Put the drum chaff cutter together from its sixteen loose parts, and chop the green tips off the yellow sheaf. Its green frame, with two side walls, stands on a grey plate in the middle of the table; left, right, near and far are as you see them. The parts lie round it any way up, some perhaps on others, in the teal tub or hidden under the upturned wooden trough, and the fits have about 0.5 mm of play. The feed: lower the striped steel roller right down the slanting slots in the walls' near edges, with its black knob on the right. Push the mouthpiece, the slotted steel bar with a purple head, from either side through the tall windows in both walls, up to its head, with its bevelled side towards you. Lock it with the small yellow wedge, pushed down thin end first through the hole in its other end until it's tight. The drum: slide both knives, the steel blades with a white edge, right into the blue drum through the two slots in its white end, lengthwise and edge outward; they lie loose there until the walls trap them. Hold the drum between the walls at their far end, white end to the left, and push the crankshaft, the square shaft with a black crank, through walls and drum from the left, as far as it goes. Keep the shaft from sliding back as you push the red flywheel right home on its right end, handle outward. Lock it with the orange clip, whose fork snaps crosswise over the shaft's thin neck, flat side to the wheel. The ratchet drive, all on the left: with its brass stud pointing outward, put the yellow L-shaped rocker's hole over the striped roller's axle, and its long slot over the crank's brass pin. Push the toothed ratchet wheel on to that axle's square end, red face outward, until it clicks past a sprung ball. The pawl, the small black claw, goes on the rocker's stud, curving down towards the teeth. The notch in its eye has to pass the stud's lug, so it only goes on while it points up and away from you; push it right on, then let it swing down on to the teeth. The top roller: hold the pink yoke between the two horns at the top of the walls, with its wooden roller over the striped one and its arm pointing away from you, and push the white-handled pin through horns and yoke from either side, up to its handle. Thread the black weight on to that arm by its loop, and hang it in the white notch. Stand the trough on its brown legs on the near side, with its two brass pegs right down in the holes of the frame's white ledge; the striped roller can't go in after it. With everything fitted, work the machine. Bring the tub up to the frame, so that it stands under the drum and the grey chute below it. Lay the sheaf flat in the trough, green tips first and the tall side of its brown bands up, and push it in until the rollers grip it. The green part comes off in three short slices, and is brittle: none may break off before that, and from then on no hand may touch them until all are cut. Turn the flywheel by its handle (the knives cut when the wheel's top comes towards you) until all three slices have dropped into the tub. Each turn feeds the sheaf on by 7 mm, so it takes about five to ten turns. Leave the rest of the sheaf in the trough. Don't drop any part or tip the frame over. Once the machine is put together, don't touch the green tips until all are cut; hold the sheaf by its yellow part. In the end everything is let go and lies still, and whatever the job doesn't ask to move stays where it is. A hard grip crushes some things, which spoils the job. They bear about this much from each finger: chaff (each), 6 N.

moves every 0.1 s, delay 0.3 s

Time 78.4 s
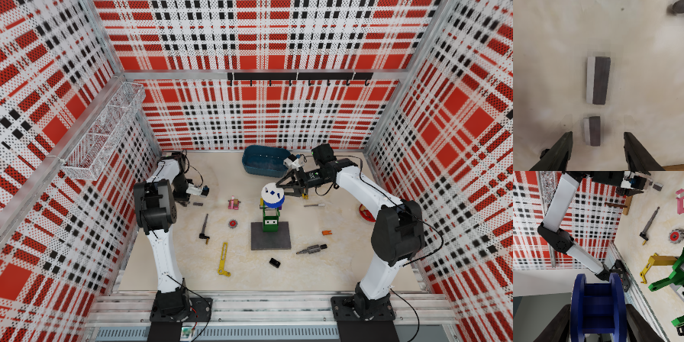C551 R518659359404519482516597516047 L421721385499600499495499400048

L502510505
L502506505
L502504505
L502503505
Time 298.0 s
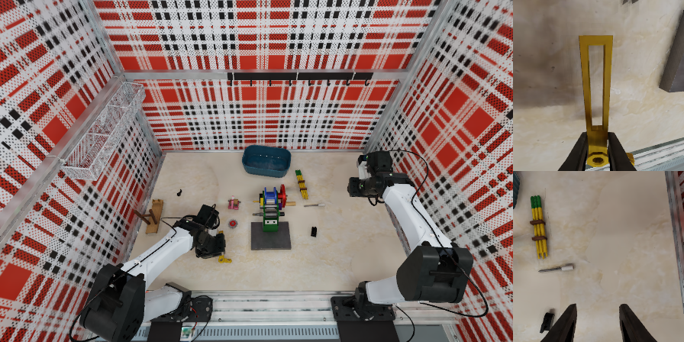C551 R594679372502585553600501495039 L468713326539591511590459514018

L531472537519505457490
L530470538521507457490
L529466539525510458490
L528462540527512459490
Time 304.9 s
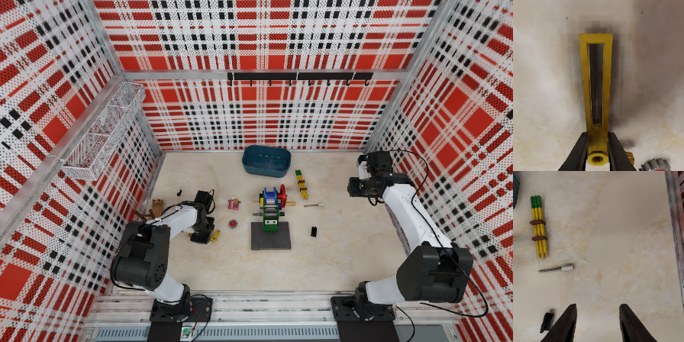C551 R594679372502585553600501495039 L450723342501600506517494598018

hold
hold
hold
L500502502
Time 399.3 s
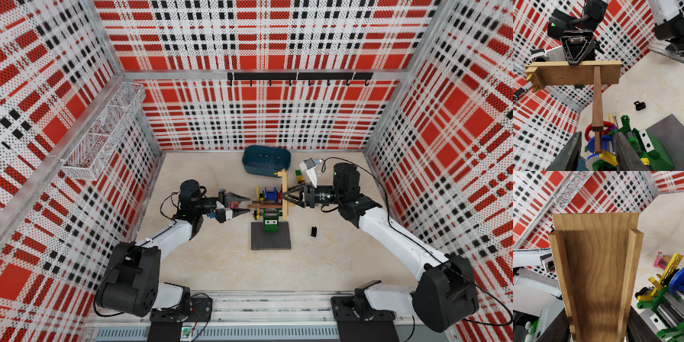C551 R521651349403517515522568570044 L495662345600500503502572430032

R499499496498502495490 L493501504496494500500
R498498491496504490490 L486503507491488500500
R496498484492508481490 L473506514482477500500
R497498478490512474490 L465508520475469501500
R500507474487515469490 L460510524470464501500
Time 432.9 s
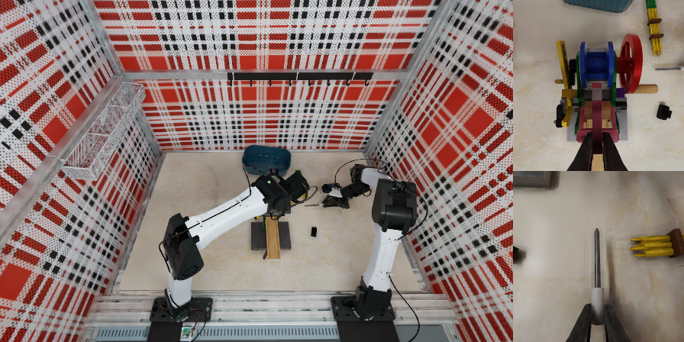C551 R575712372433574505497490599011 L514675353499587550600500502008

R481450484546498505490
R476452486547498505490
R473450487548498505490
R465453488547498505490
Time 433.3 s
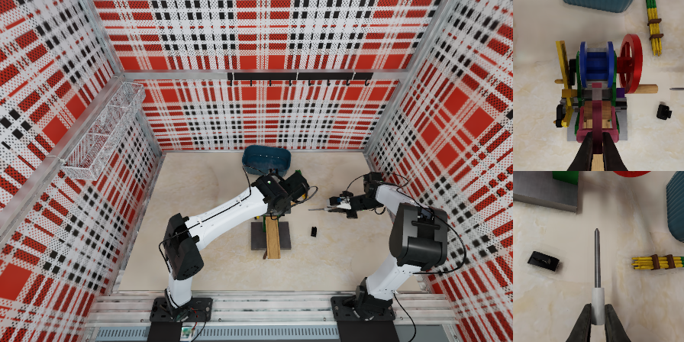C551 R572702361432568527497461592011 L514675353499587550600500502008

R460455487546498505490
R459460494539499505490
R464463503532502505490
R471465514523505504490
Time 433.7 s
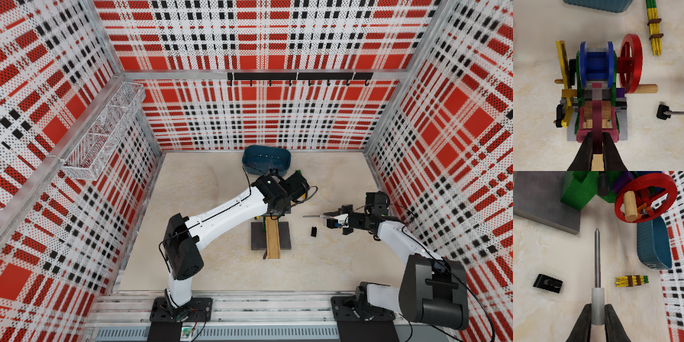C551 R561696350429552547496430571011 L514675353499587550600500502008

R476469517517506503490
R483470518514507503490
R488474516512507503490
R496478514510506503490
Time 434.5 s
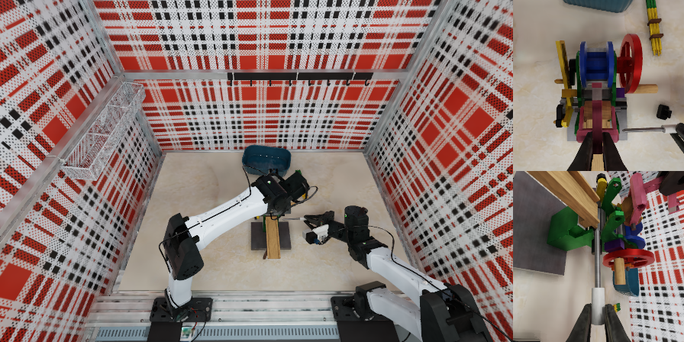C551 R545692348427540556497417555011 L514675353499587550600500502008

R500479508509502503490
R500480507508501502490
R500485505506501502490
R500490503504500501490
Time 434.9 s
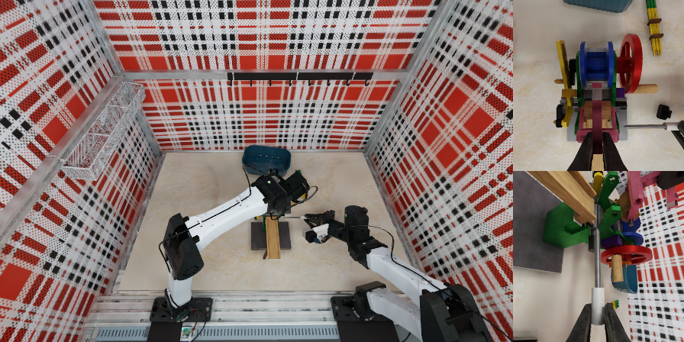C551 R546691349428538558498416553011 L514675353499587550600500502008

R500494502
R500497501
R500497501
R500498501
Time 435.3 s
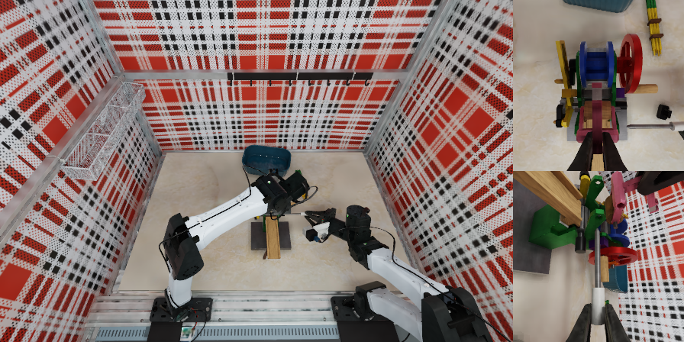C551 R546688350428534560500413549011 L514675353499587550600500502008

hold
hold
hold
hold
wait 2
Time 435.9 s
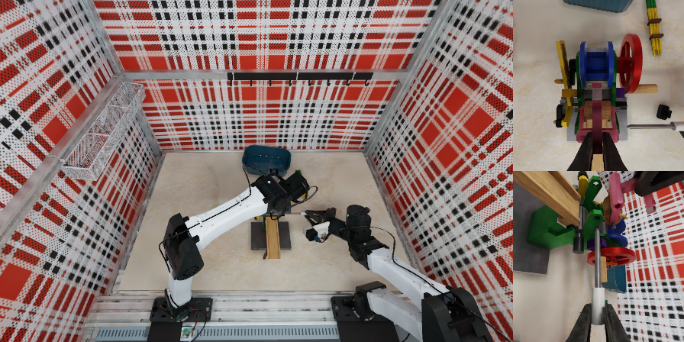C551 R546687350428534561500413549011 L514675353499587550600500502008

hold
L500503499
L500506499499500501492
L500507499
L499507499
L499507499
L499506499
L499506499
L499506498
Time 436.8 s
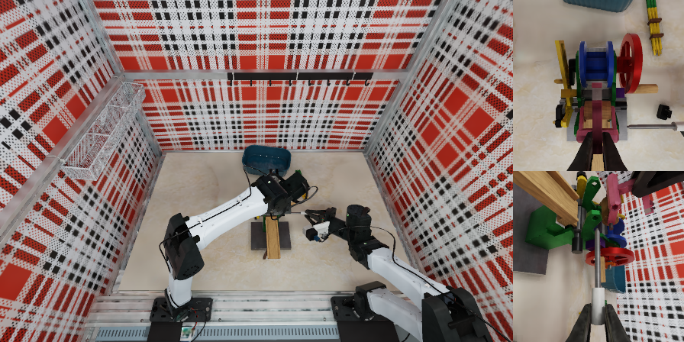C551 R546687350428534561500413549012 L514676353499587549600500502008

L499506498
L499506499
L499504499
hold
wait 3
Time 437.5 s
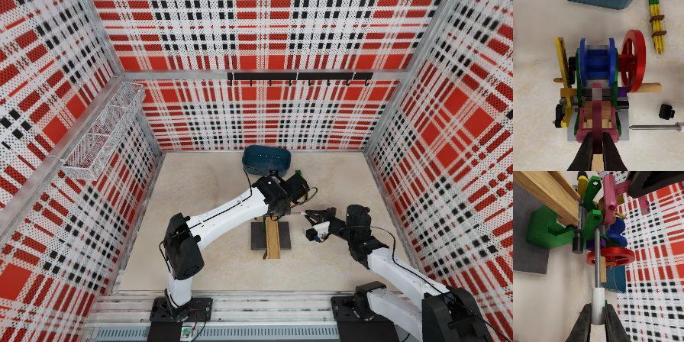C551 R546687350428534561500413549012 L514677353498587549600501502008

L500502500
L500505499
L500507499
L500506500499499500492
L501502500
L500500500
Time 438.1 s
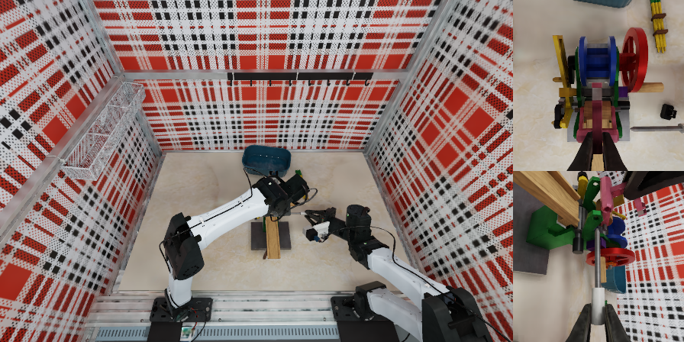C551 R545687350428534560500413549012 L514679353498587549600501502008

hold
hold
hold
hold
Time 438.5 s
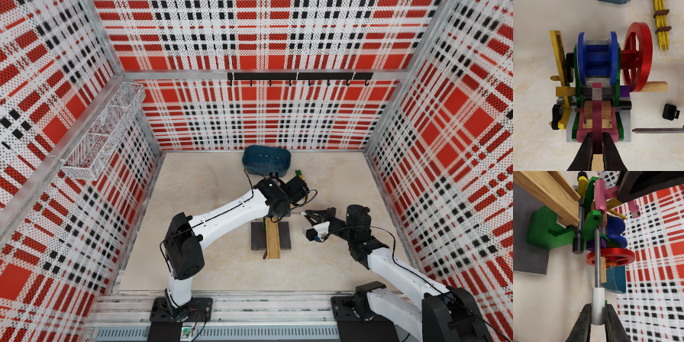C551 R545687350428534560500413549012 L514680352497588548600502503008

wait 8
L501498500
L501498500
hold
hold
hold
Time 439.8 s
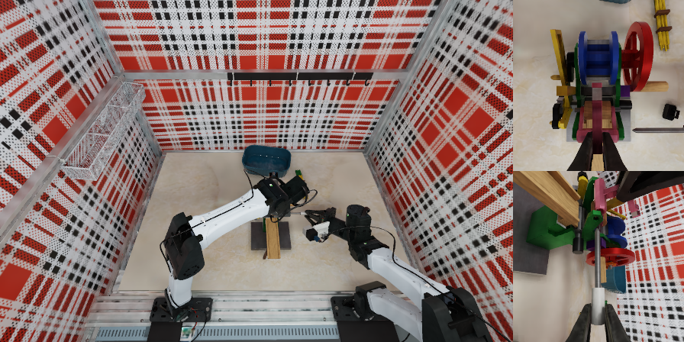C551 R545687350428534560500413549012 L514679352497588548600501503008

hold
L500502500
L500503500
L500505500
L500507501
L500507500
L500507500
L500507500
L500507500
L499507500
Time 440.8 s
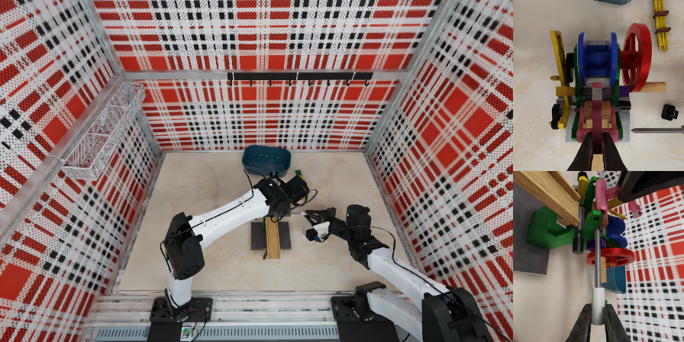C551 R545687350428534560500413549012 L514680353497588548600501503008

L500506500
L500504500
hold
hold
hold
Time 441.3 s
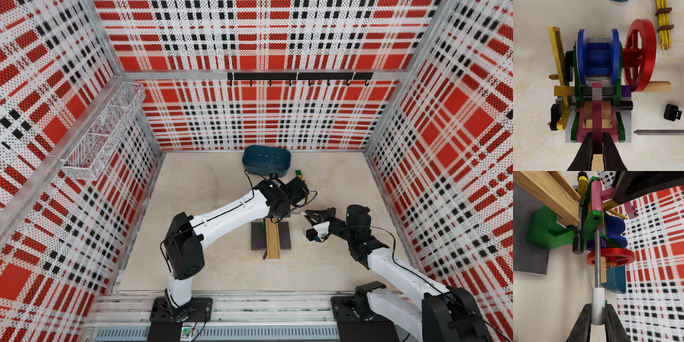C551 R545687350428534560500413549012 L514681352497588548600502503008

hold
R498499499
R495499499499501499490
R493499498
R493499499
R498500500
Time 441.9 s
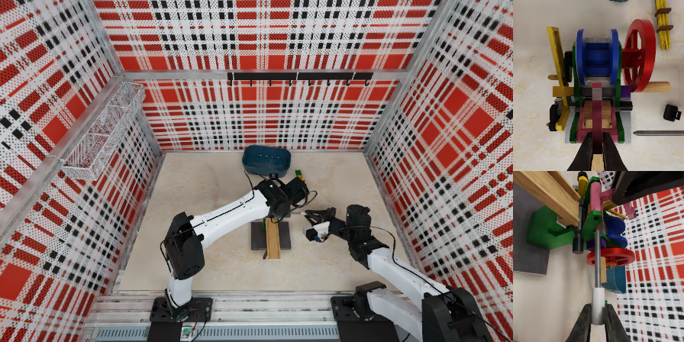C551 R544687350427534560499413549012 L514681353497588548600501503008

R501500501499503500490
R502499502
R502499501
R501499501
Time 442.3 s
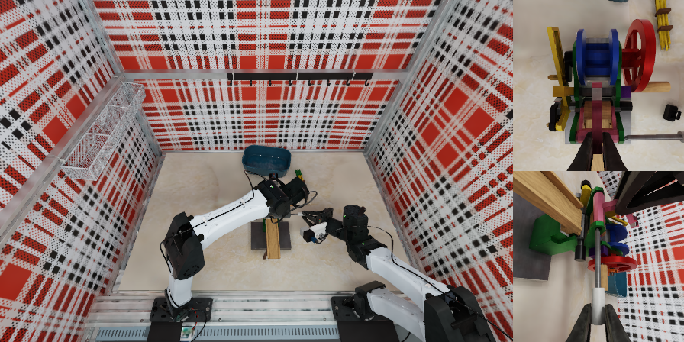C551 R543687349427535559498413549012 L514681353497588548600501503008

R501499501
R501498501
hold
hold
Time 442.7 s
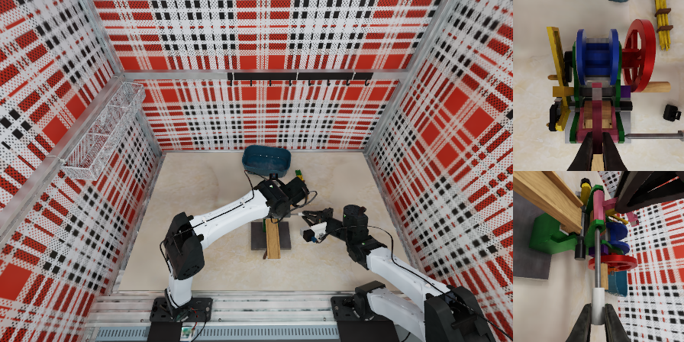C551 R543687350428535560498413549012 L514681353497588548600501503008

hold
hold
hold
R497500500
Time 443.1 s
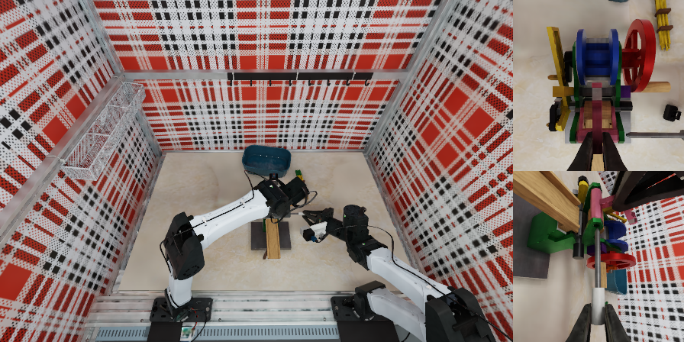C551 R543687350429535561499413550011 L514681353497588548600501503008

R495500500
R494501500
R494501501
R496500502
R497500502
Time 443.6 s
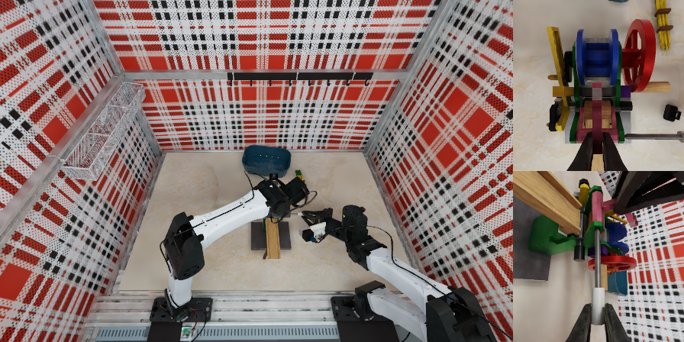C551 R542687349428536560499413550012 L514681353497588548600501503008

R498500502
R499500501
hold
hold
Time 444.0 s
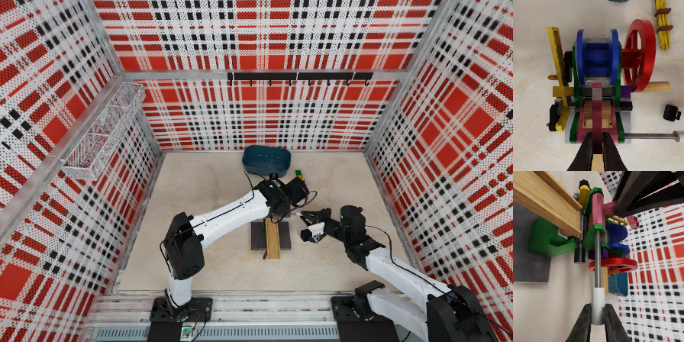C551 R541687349429536561499413550012 L514681353497588548600501503008

R496500501
R493500501
R491500500
R492500500
R495500500
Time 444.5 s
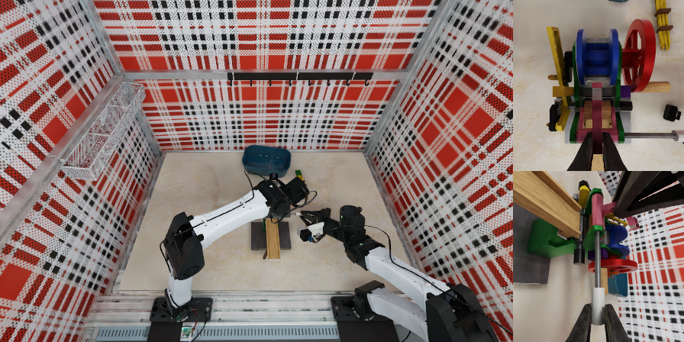C551 R540687350428535560499413550012 L514681353497588548600501503008

R497501501
R499501501
hold
hold
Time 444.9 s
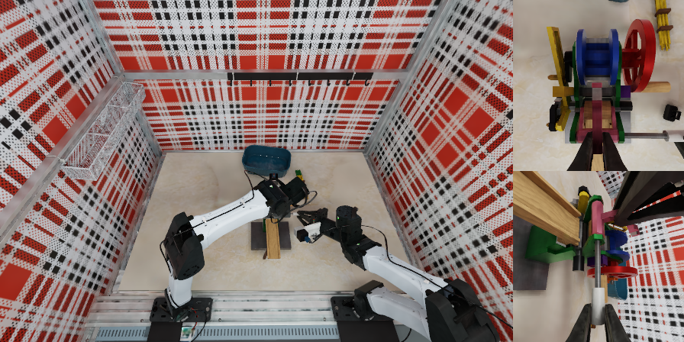C551 R538687350429535561499413549011 L514681353497588548600501503008

L500500500500501500520
L500500500500501500520
L500500500500501500517
L500498500
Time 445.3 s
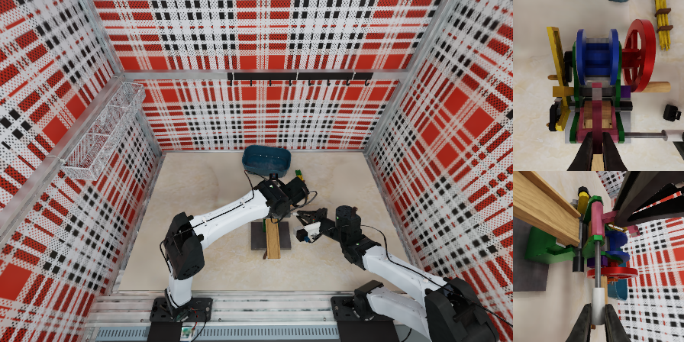C551 R538687350428535560499413549011 L514681353497588548600501503010

L500498500
L500498500
L500498500
L500498500
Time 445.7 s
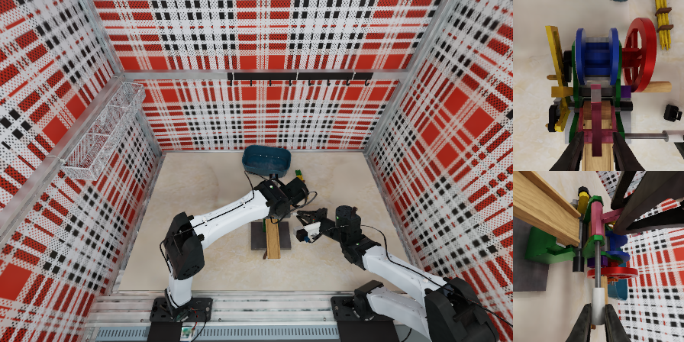C551 R538687350428535560499413549011 L514682353497588548600502503027

L500498499
L500498499
hold
hold
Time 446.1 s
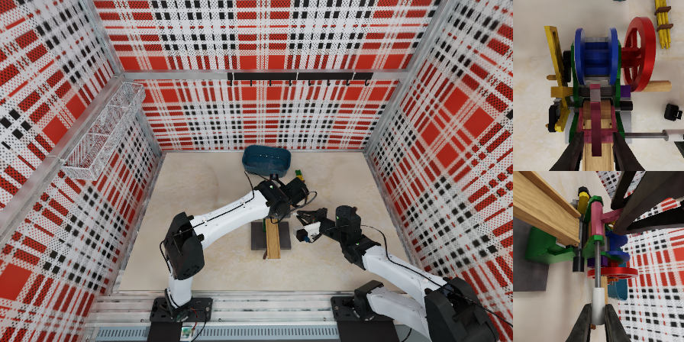C551 R538687350428535560499413549011 L514682352498588548600502502027

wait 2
L500492496
L500485492
L500477488
L501472485
L499479488
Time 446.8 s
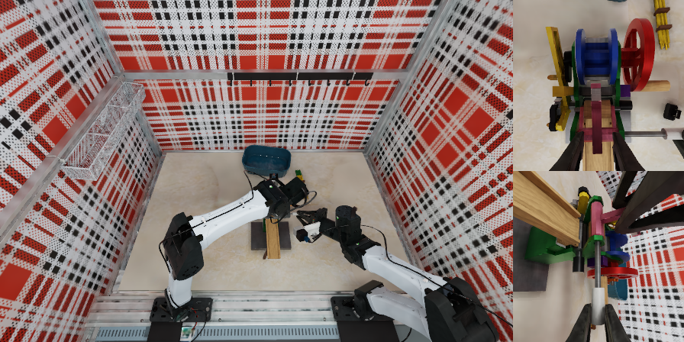C551 R538687350428535560499413549011 L514680352498588548600502502027

L497488493
L496495497500497501500
L497498499
L499497500
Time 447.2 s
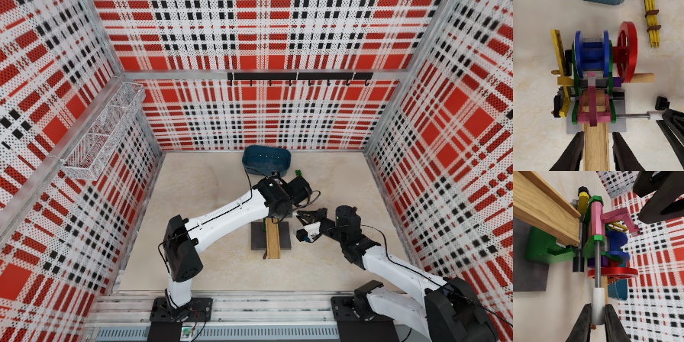C551 R538687350428535560499413549011 L515674349499588548600501500027

L500497500
L500497500
hold
hold
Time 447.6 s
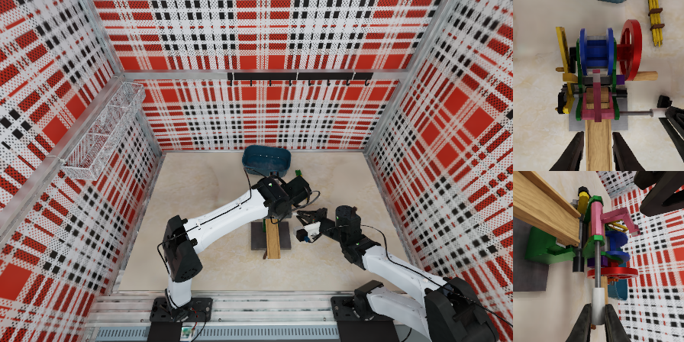C551 R538687350428535560499413549011 L514674348499588547600500502027

hold
L500501501
L501502501
L501502501
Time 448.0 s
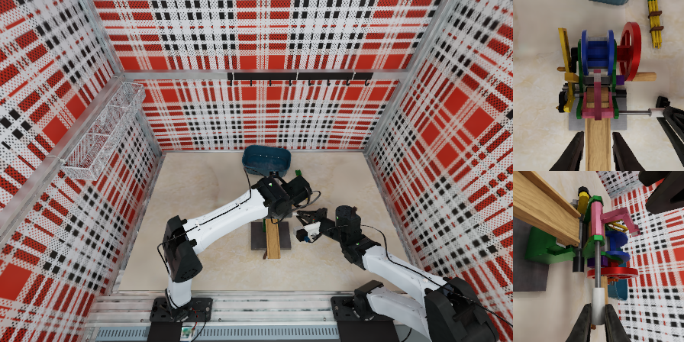C551 R538687350428535560499413549011 L514673348498588548600501503027

L501502501
L501502501
L501502501
L501502501
L501502500
L501502500
L501502500
hold
R499500499
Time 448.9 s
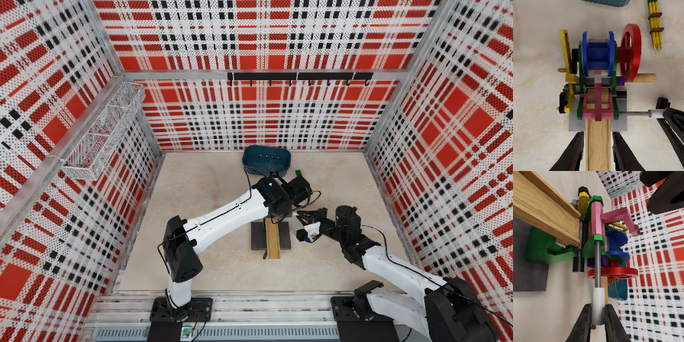C551 R538687350428535560499413549011 L514673348498588548600501503027

R497500499
R494500499
R491500499
R492500500
R492500500
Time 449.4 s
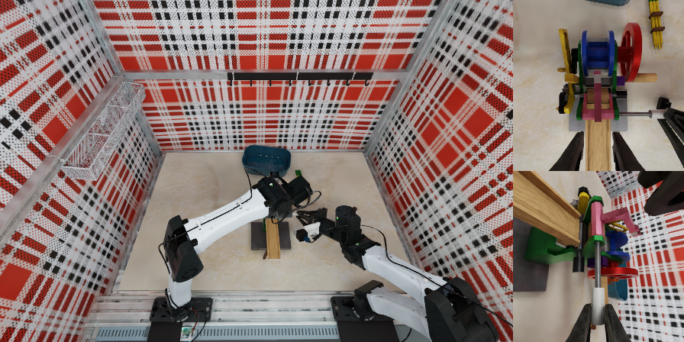C551 R537687350429535561499413549011 L514673348497588548600501503027

R492500500
R492500499
R492500500
R492500500
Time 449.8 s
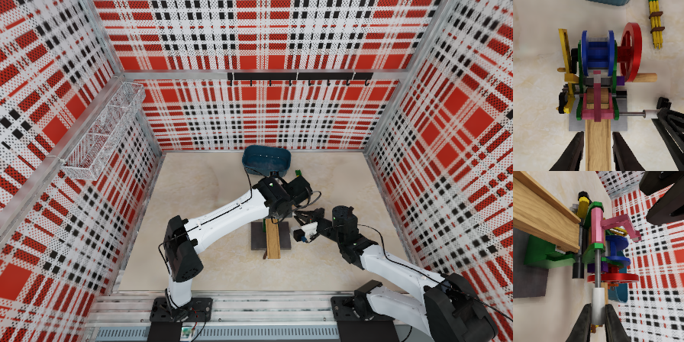C551 R535687350428535560499413549011 L514673348497588548600501503027

R493500500
R492500499
R492500499
R492500499
